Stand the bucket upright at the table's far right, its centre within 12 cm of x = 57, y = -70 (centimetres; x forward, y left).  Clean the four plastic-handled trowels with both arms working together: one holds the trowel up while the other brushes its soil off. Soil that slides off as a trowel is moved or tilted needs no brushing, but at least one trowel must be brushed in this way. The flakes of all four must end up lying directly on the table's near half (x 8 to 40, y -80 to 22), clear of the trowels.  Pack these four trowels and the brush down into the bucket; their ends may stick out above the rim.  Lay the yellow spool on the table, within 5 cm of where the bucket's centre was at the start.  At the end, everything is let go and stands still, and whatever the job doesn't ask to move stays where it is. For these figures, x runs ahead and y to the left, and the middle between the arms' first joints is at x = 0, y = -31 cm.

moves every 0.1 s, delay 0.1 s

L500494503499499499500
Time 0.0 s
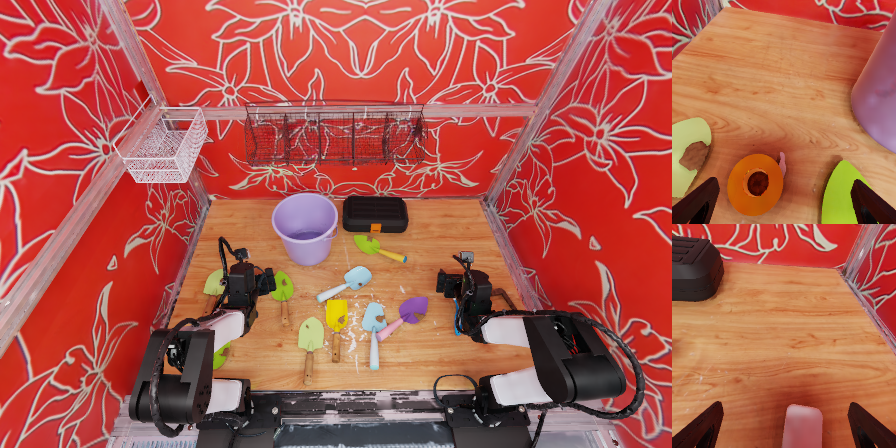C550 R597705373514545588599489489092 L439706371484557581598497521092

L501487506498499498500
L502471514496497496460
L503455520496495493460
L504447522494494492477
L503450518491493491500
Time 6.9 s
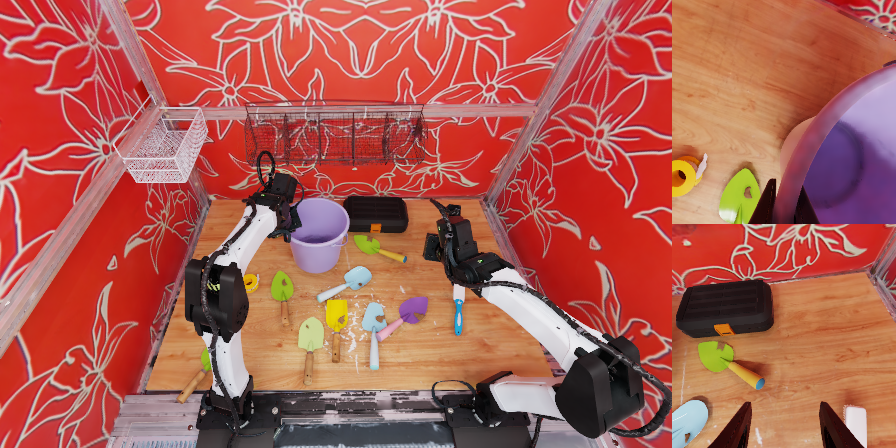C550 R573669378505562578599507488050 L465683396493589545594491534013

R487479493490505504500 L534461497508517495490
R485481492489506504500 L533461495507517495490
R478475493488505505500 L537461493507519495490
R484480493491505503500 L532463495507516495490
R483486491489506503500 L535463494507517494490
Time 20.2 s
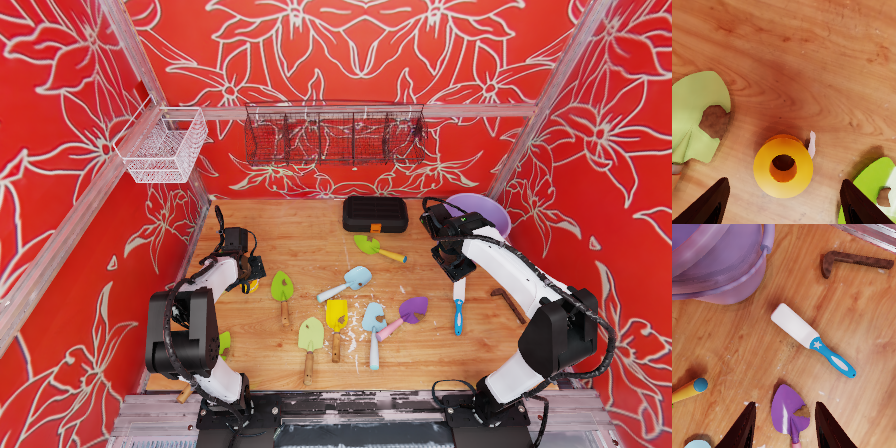C550 R585682360533592521543505410044 L432710371484591539593501536078

R463511475497496508500
R469508479498497508500
R469507481499498508500
R467508479499498508500
R461511476498496508500
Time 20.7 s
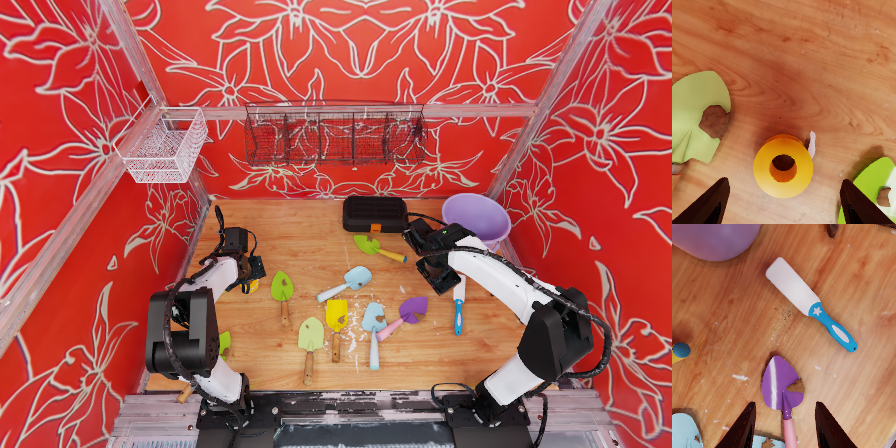C550 R574688353529594518548502412044 L432710371484591539593501536078

R468508480498497508500
R469509480498498508500
R467511479497498508500
R462515475495497508500
R468512479496497507500
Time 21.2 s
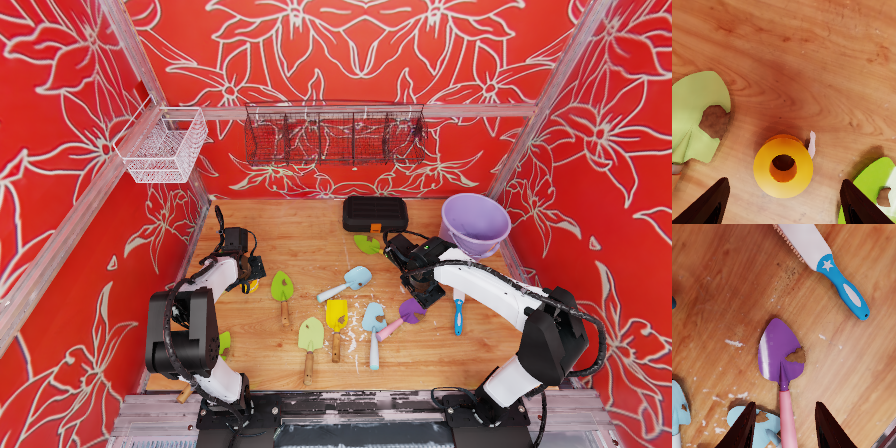C550 R562693346523596518553503416044 L432710371484591539593501536078

R469515479495498507500
R468517478494497506500
R466518477494497506500
R469516478494497506500
R474512481495498505500
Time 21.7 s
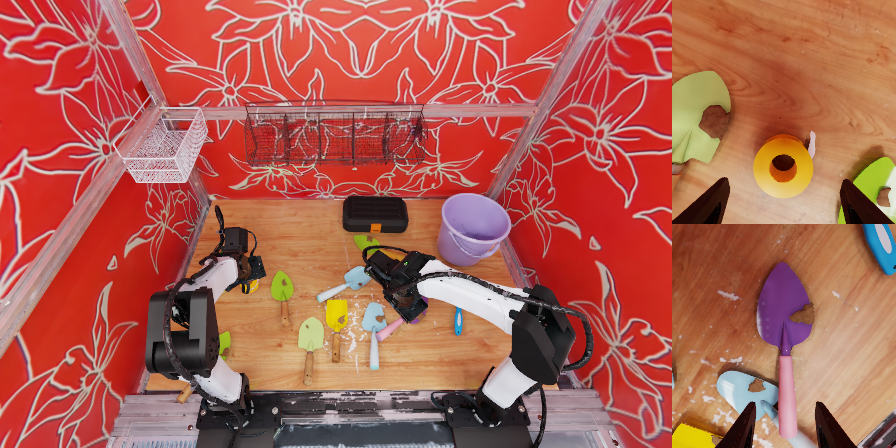C550 R550699339517597515559502419044 L432710371484591539593501536078

R478509483496499505500
R480509484496499504500
R483508485496499504500
R486507487495499503500
R488505488496499503500
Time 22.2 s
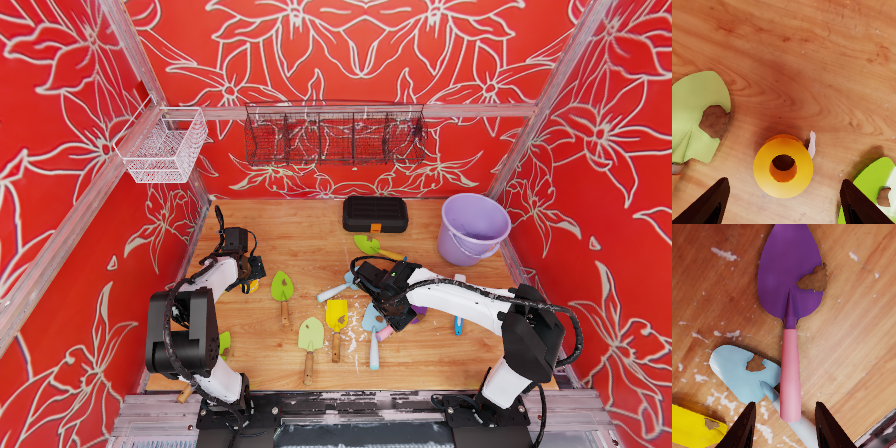C550 R543703335513598513561503421044 L432710371484591539593501536078

R489505488496499503500
R489504488496499503500
R490505487496499502500
R491504488496499502500
R493503489496499501500
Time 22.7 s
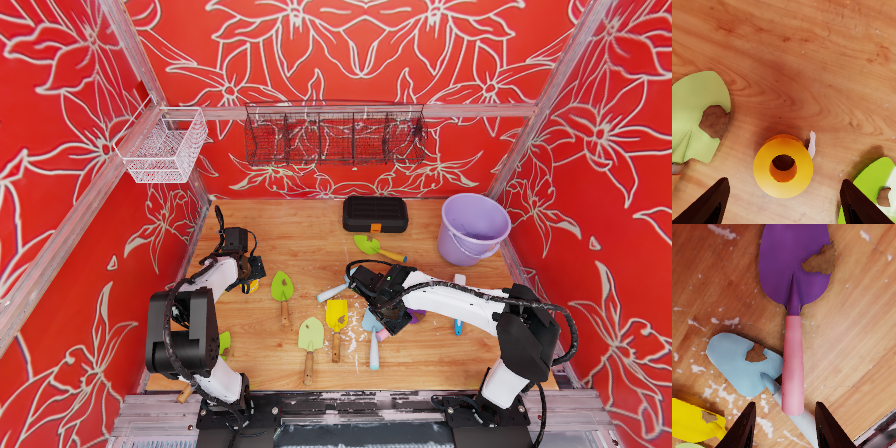C550 R540705333511599513562503421044 L432710371484591539593501536078

R496502491496500501500
R497501492496500501500
R497500492496500501500
R497500492497500501500
R498500493
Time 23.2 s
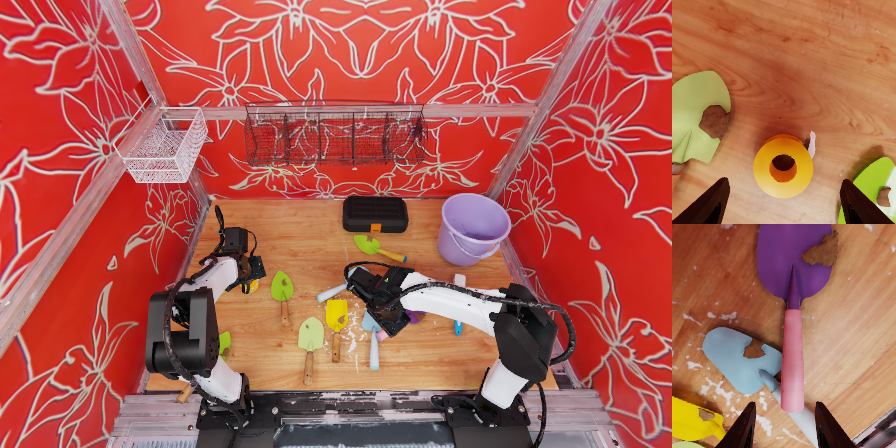C550 R539706332511599511562502421044 L432710371484591539593501536078

R499499495
R501499497
R502499498
hold
hold
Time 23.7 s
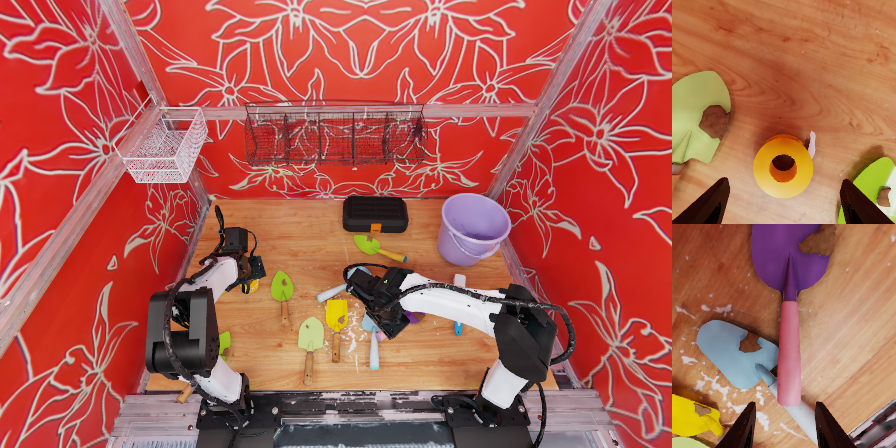C550 R538706331510599509562501421044 L432710371484591539593501536078

hold
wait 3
R500505501 L500505500
R500510501 L499510500
R501522501 L499521500
R501532501 L499531499
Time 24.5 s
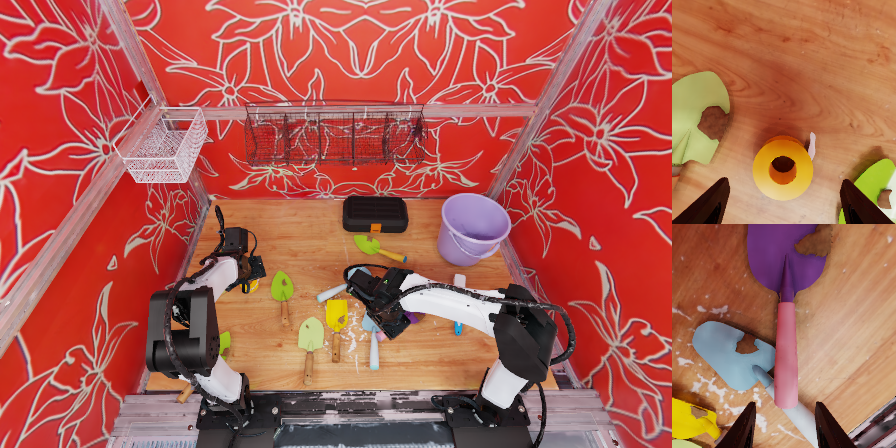C550 R539707330511599509562500421044 L432711371484591539593501536078

R500536503 L500535498
R497534505 L500532499
R494526506502500503500 L500521503
R493520506502499504500 L500515503503500501500
R494513506502499503483 L500508503503500501500
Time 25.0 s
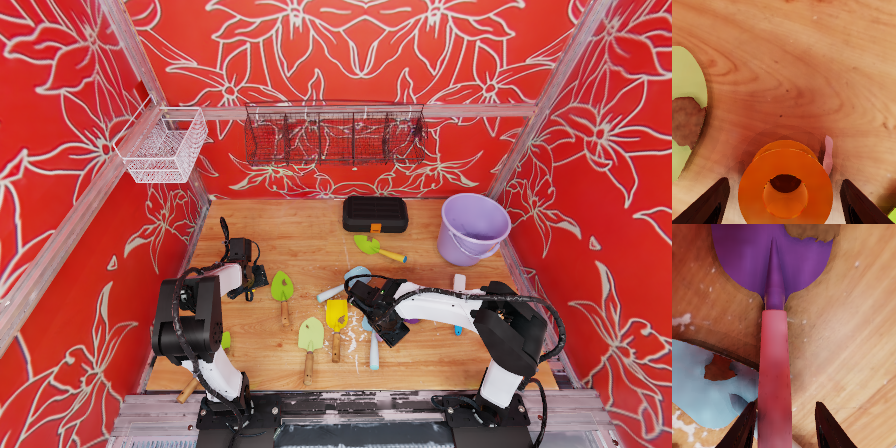C550 R541718329513599508562498421044 L432722370484592537593501536078

R495509504502499503483 L500506501
R496506503501499502483 L500504499501500501463
R498505502501499501491 L500504497500500500463
R499503502500500501489 L500503496500500500479
R499502502500500501489 L500501496499500500487
